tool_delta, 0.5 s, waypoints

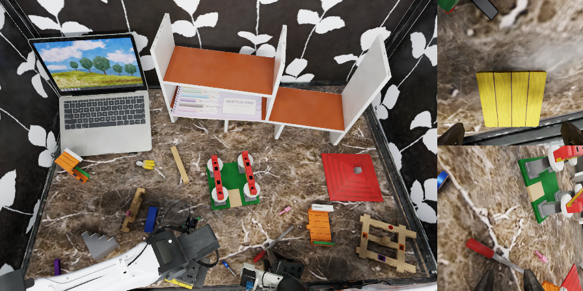R 134 740 84, -29 66 69, 26 -64 72, 31. L -93 770 65, 1 100 0, 96 -1 -28, 95. Camera 818, 0 87 49, 100 -1 0

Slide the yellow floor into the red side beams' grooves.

R500500500500500500501 L499500534500500500496
